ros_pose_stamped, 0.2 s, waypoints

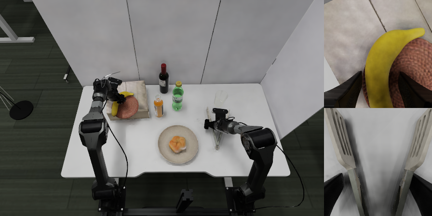R 387 -242 19, 45 -7 -89, -14 -99 1, 99. L 496 328 117, 27 -11 -96, -34 -94 1, 55. Camera -133 43 1054, 52 3 -85, 2 -100 -2
right_pose: {position: {x: 0.3873, y: -0.2418, z: 0.0190}, orientation: {x: 0.969, y: -0.065, z: 0.236, w: 0.023}}
right_gripper: {position: 0.0994}
left_pose: {position: {x: 0.4960, y: 0.3283, z: 0.1171}, orientation: {x: 0.974, y: -0.171, z: 0.143, w: 0.029}}
left_gripper: {position: 0.0551}

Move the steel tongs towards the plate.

right_pose: {position: {x: 0.3846, y: -0.2457, z: 0.0173}, orientation: {x: 0.970, y: -0.073, z: 0.231, w: 0.024}}
right_gripper: {position: 0.0925}
left_pose: {position: {x: 0.4900, y: 0.3299, z: 0.1406}, orientation: {x: 0.971, y: -0.185, z: 0.148, w: 0.020}}
left_gripper: {position: 0.0556}
